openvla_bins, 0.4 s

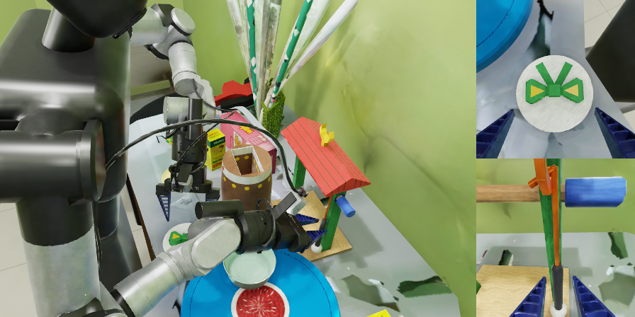R 195 161 905, 87 -4 48, 41 61 -68, 33. L -132 158 979, -6 99 12, -99 -7 7, 96. Camera 851, 0 -75 -67

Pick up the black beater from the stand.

131 128 129 128 127 128 0 128 128 128 128 128 128 238
